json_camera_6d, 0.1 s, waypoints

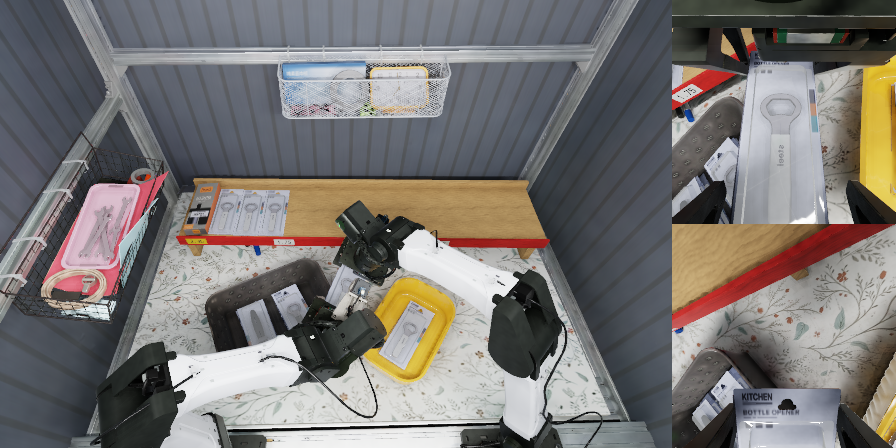R 46 102 888, -20 30 93, 89 46 5, 67. L 9 189 815, 8 -23 97, 89 46 4, 88. Camera 902, -1 -62 -78
{"right": {"position": [0.046, 0.102, 0.888], "rotation": [0.418, -0.835, 0.357, 0.885, 0.463, 0.047], "gripper": 0.067}, "left": {"position": [0.009, 0.189, 0.815], "rotation": [0.455, -0.856, -0.243, 0.887, 0.460, 0.041], "gripper": 0.088}}

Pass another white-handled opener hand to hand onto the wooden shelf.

{"right": {"position": [0.046, 0.101, 0.888], "rotation": [0.413, -0.838, 0.356, 0.888, 0.458, 0.048], "gripper": 0.054}, "left": {"position": [0.003, 0.193, 0.824], "rotation": [0.477, -0.849, -0.228, 0.877, 0.476, 0.060], "gripper": 0.089}}
